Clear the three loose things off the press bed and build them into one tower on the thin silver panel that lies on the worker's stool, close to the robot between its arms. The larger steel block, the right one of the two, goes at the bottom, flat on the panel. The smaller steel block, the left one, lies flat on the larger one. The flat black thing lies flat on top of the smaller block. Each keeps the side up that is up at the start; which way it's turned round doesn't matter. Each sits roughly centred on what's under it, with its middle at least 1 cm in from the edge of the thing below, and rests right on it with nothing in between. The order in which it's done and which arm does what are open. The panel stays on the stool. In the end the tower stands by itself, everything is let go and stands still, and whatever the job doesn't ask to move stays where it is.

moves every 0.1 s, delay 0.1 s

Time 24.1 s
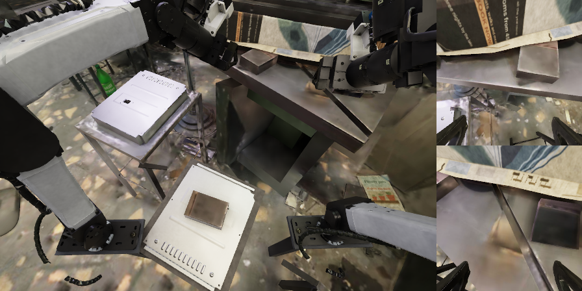C556 R575578346506572569600500492092 L506577370547564560579500439094

R535508511503516499500 L547490517507510494500
R528508510502513499500 L540494512506509495500
R524510513502510499500 L534496511505508496500
R520510515501508499500 L529494510505507497500
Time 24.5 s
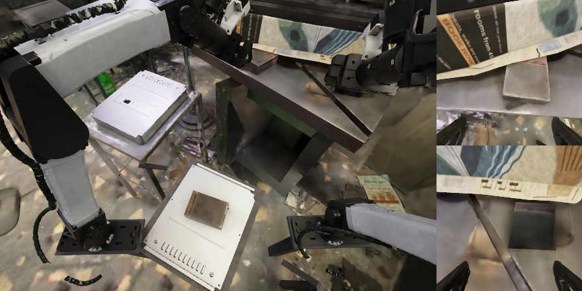C556 R584578348516570569597501477092 L517578375554561559574499433094

R519512516501508499500 L529492511505506497500
R516513515500506499500 L527494509504506497500
R514512513501505499500 L523497506503505497500
R513510512501505499500 L519498504502505498500
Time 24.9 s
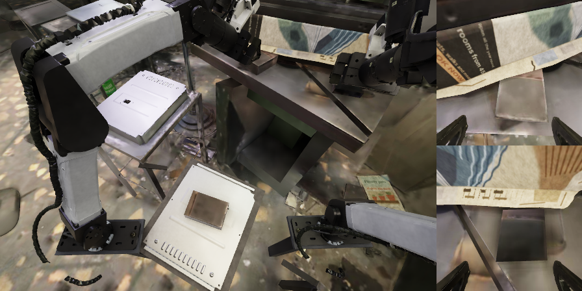C556 R588580351520570569596501472092 L522577379556558559572500431094

R510510511500504499500 L518497504503504498500
R510510511500504499500 L518496504503504498500
R510510510500504499500 L518498503502504498500
R511509509500504498500 L518499503502505499500
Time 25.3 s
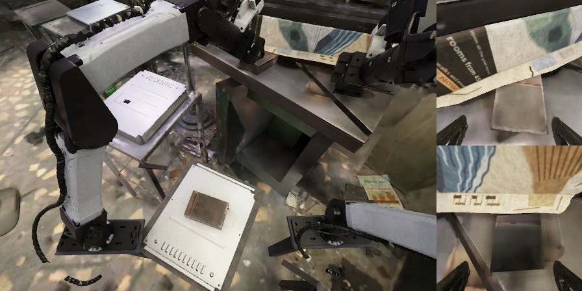C556 R591580353522570568595501469092 L525577381558557559571500430094

R509509508500504498500 L515499502502504499500
R507509506499503499500 L511500499501504500500
R506509505 L509500497501503500500
R505509504 L509499497501503500500
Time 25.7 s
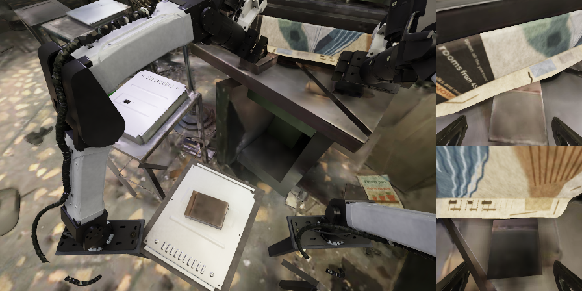C556 R592581354523569568594501467092 L527577382559556558571500429094

R504509504 L509500498501503500500
R504508504 L508499498501503499500
R504508503 L507501498
R503505502 L504501499
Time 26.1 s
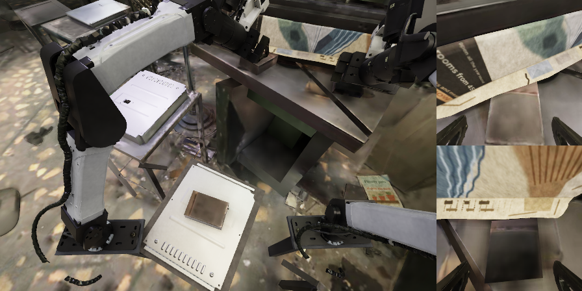C556 R593582355524570568594500467092 L528577382560556558570500428094

R502502501 L503501500
L502501501
hold
hold
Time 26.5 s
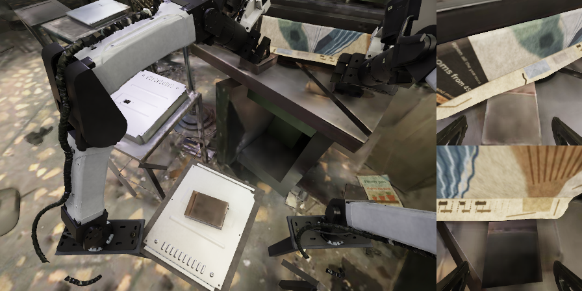C556 R593583355525569568594500466092 L529577381561555557569500427094

hold
hold
hold
L499502500
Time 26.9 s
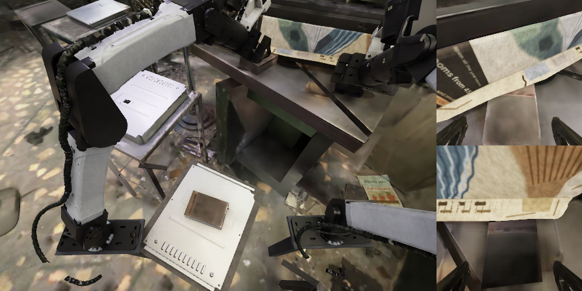C556 R593583355525569568594500466092 L529576382561555557569500427094

L499502499
L499502499
L499502500
hold
hold
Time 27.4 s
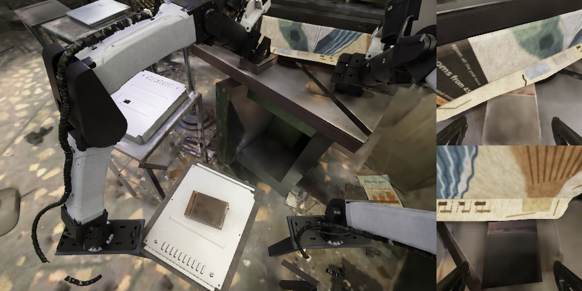C556 R593583355525569568594500465092 L529577382561555557569500427094

hold
L503507501
L507514503
L509519505
L511520506
L509517507
L507511506
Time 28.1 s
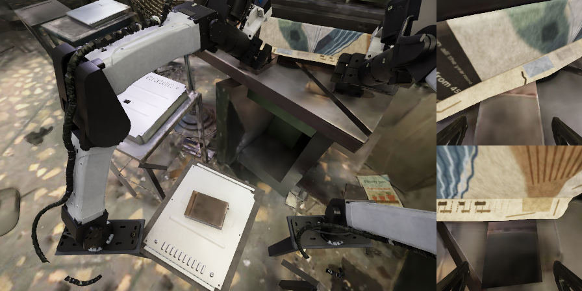C556 R593583355525569568594500465092 L532583382561556556568500427094

L505507506
L505506506
L505508506
L505510506
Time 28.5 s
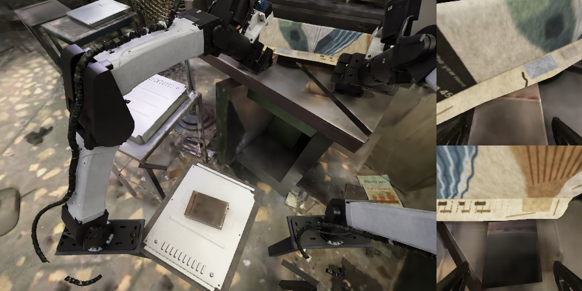C556 R593583355525569568594500465092 L533585384561555557568500427094

L505511505
L504508505
L502504504
L501502503
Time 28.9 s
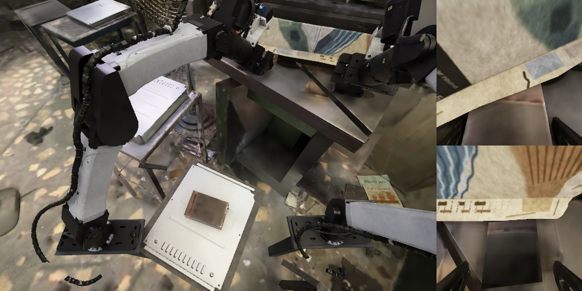C556 R593583355525569568594500465092 L535588384561556556568500426094

L501501502
L501501502
L500501502
L500502502
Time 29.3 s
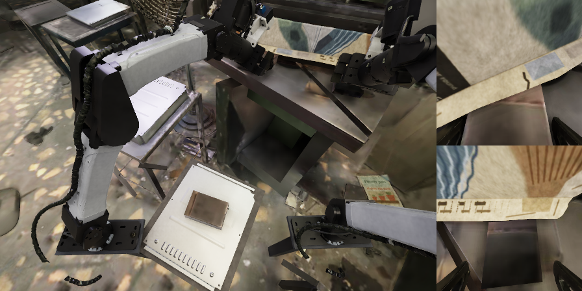C556 R593583355525569568594500465092 L535588385562555556568500426094

L500502502
L500502501
L499502501
hold
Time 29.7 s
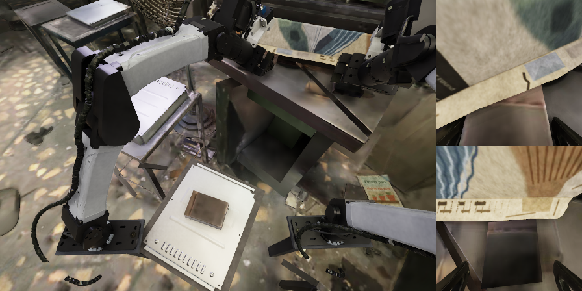C556 R593583355525569568594500465092 L535588385561555556568500426094

hold
hold
L499499500500499500462
L499499500500499500462
L500499500500499500481
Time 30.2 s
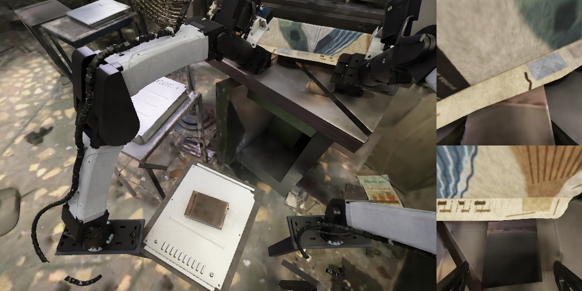C556 R593583355525569567594500465092 L535588385561555557568500427075

L500499499500500500482
L500499499500500500482
L500499499500500500482
L497487494503500497490
L494475489505500495490
L489458482509500492490
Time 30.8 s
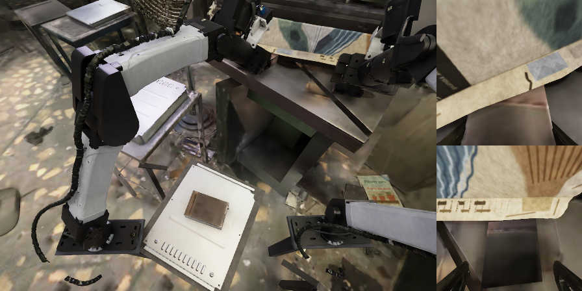C556 R593583355525569567594500465092 L535588385561554558569500427075

L486441475512501489490
L485429474514501488490
L491430482513501488490
L494418486517502485490
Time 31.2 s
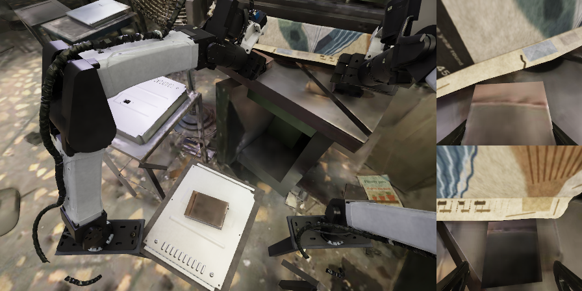C556 R593583355525569567594500465092 L530588378560554559570501428075

L498418492517502484490
L498418493517502485490
L501418496517502485490
L502418496517502484490
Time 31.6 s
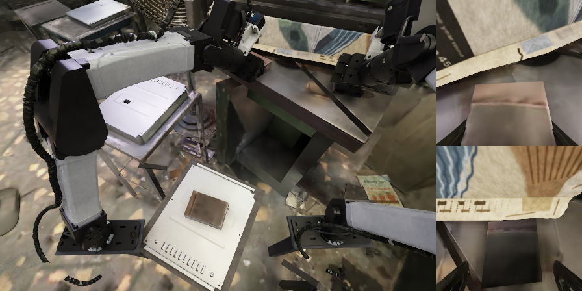C556 R593583355525569567594500465092 L529588377560554559570501428075

L501418497517502484490
L501418497517502484490
L501419497517502485490
L502420497517502485490
L503421499517501484490
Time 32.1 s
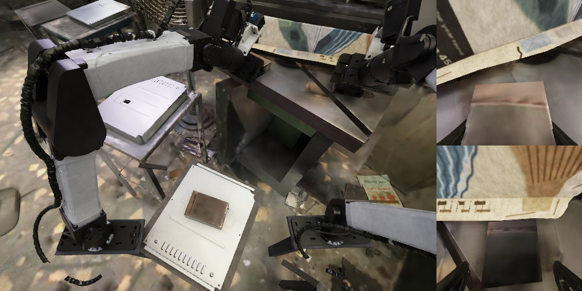C556 R593583355525569567594500465092 L528588376560555558570501428075

L505422502518501483490
L505427505518501484490
L506437507516501485490
L508451510514500487490
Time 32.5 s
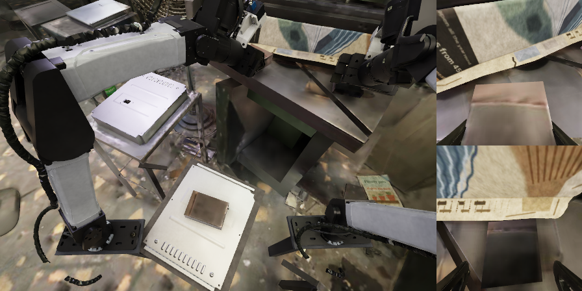C556 R593583355525569567594500465092 L527578373563549560569501427075

L509464512512500489490
L509475512510500492490
L507482511508499494490
L506485510507499494490
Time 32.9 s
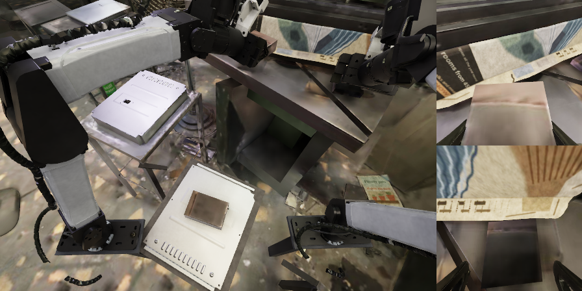C556 R593583355525569567594500465092 L528572374565543562569501427075

L506487509506499494490
L506488509506499495490
L506489509505499495490
L506488509506499495490
L506489509505499495490
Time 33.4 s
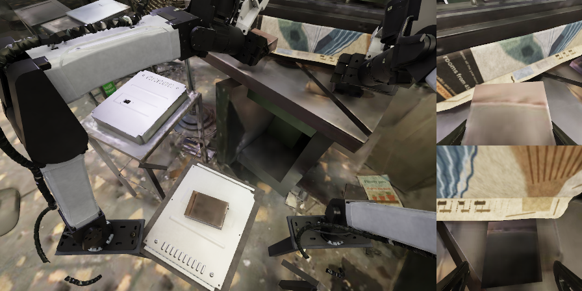C556 R593583355525569567594500465092 L528571374566542563569501427075

L506491509505499495490
L506491508505500495490
L505490508505500495490
L505488507505500495490
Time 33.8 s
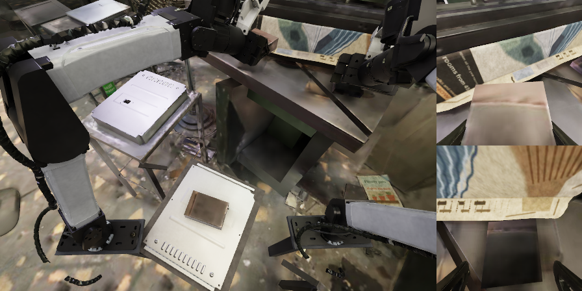C556 R593583355525569567594500465092 L528572374565543562568501427075

L505485505506500494490
L505482505506500494490
L504481505507500494490
L504481505507500494490
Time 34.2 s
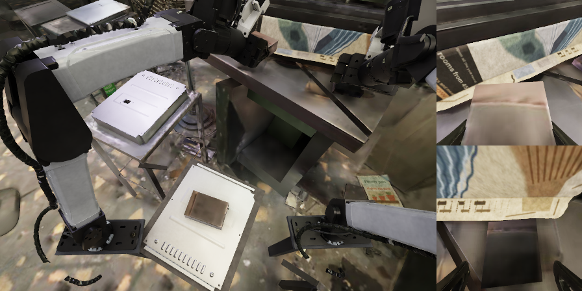C556 R593583355525569567594500465092 L529573375565544562568501427075

L500481494506503494490
L497482484505506495490
L491483470504510496490
L486482456503514496490
L485473454504515495490
L485468451505516494490
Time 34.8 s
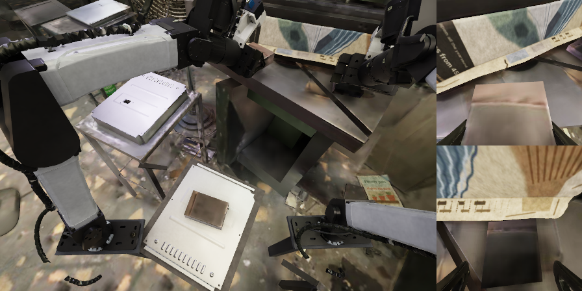C556 R593583355525569567594500465092 L526578368567548556564500423075

L486469450506517494490
L485478447504518495490
L491485460503515496490
L491495460501515498490
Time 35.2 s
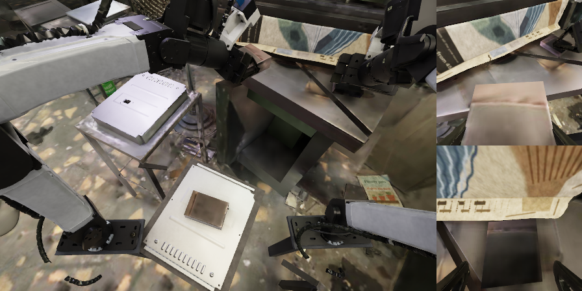C556 R593583355525569567594500465092 L521572355575545548554501416075

L490503458500516499490
L486511450499517501490
L490507459499515500490
L490506458500516499490
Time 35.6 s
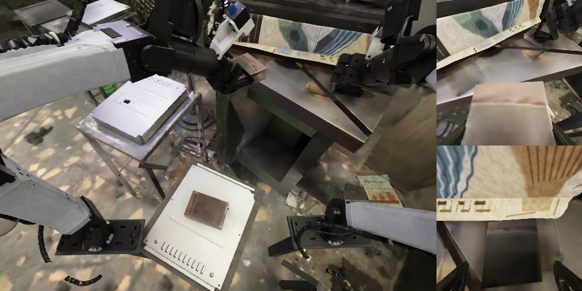C556 R593583355525569567594500465092 L517574346578547540545501411075

L490507456500517499490
L488512449499518499490
L492509458499516499490
L492513458498516499490
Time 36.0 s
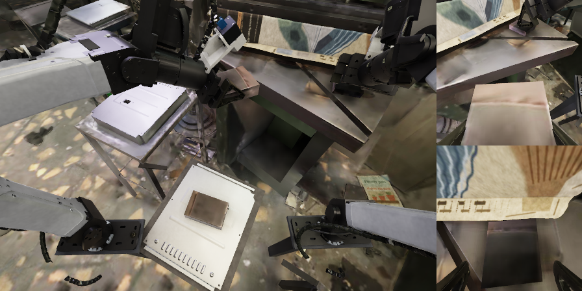C556 R593583355525569567594500465092 L513576336581549533537502407075

L492519456498517500490
L490527449497519501490
L494522457497517500490
L495523455496518500490
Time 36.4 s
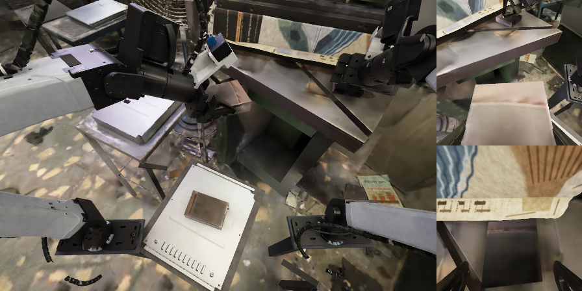C556 R593583355525569567594500465092 L509580328582550527529503404075

L495526453496518500490
L492532448496519500490
L495526456495517500490
L496527457495518499490
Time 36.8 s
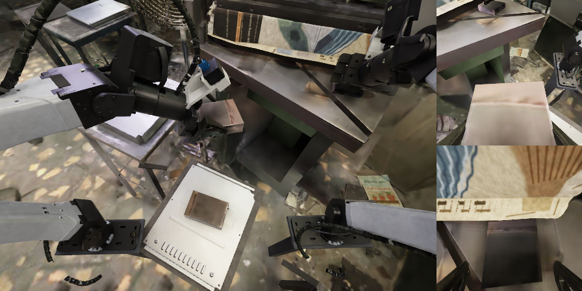C556 R593583355525569567594500465092 L505586319583553519521503402075

L495529457496518499490
L492536451495518500490
L495530457494517500490
L496531458494517500490
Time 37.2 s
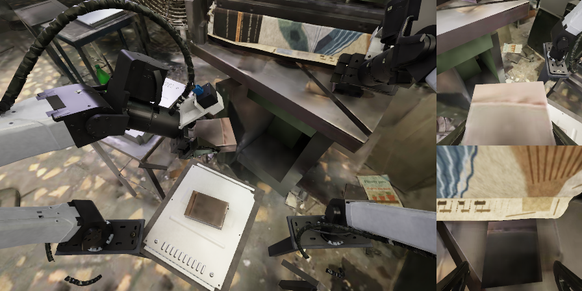C556 R593583355525569567594500465092 L502593311583555513513505401075

L495534459494516499490
L492541454494516499490
L494535458493515500490
L496537460492515500490
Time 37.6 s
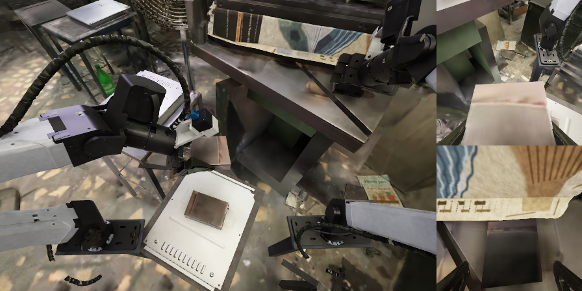C556 R593583355525569567594500465092 L500601304582556508506505400075

L497537463493514499490
L494544460494514498490
L495537463493513499490
L495539465492512499490
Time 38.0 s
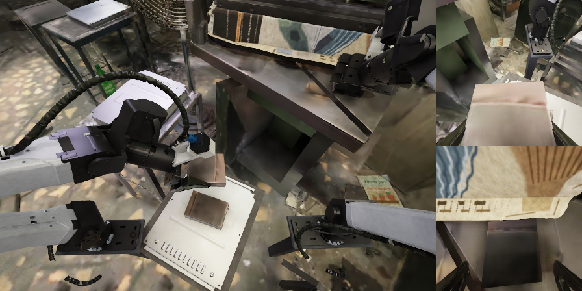C556 R593583355525569567594500465092 L498612297582558502500505400075

L496538468493512498490
L496540468494511498490
L495537468493511499490
L496535471493510499490
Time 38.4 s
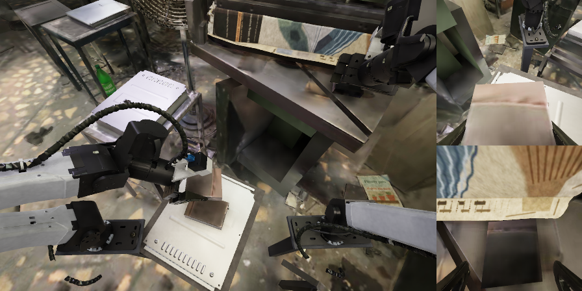C556 R593583355525569567594500465092 L497620293582557500497505400075

L497532477493509499490
L498531479493508499490
L497530478493508500490
L495527477492508500490
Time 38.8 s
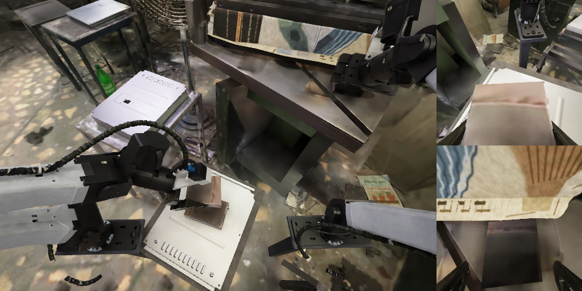C556 R593583355525569567594500465092 L497626292583556499495506400075

L495525478492508501490
L494525478492508501490
L493526477492508501490
L492527476492508502490
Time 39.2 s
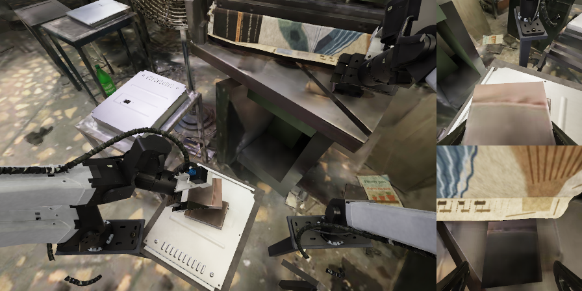C556 R593583355525569567594500465092 L498628292583556499495507400075

L491526475491508502490
L491523476491508502490
L491520476491508502490
L491519476491508502490
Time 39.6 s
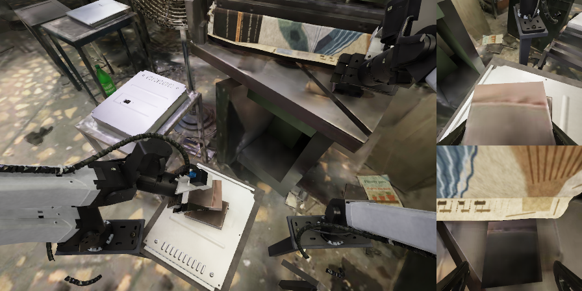C556 R593583355525569567594500465092 L498631292583555499494507400075

L491519476491508502490
L491519476491508503490
L490520475491508503490
L490518476491508503490
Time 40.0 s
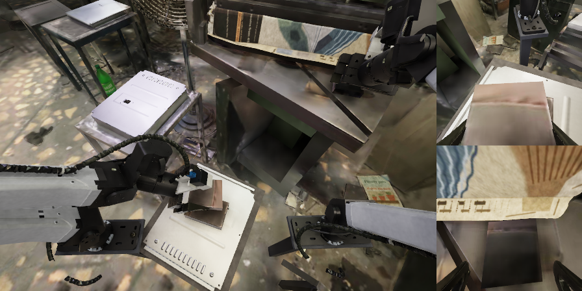C556 R593583355525569567594500465092 L497632291583556498494506400075

L493511480492507502490
L499502486495506500490
L502497491497504498490
L501497494498503499490
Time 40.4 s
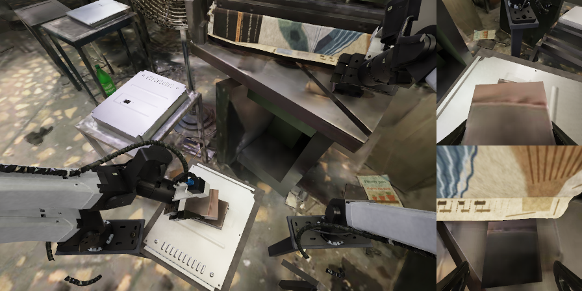C556 R593583355525569567594500465092 L495636286581557491489500401075

L501498498
hold
hold
hold
